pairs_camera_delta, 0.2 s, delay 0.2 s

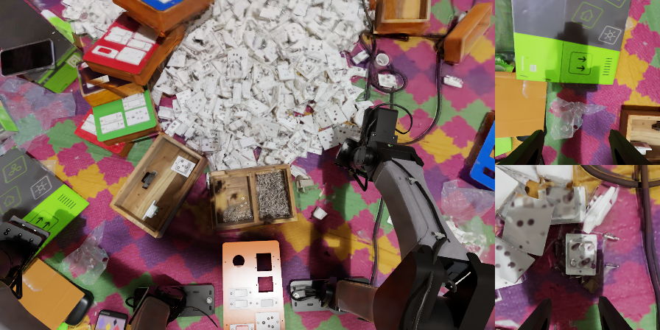R 280 -14 731, 16 -1 99, 89 44 -14, 47. L -440 158 545, -36 4 93, 47 -85 22, 65. Camera 769, 0 -25 -97

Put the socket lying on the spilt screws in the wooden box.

R: position x=+8 y=-7 z=-8 rotation rx=+3.5 ry=+1.0 rz=+1.0 grip=+1 | L: position x=+0 y=+0 z=+0 grip=-1
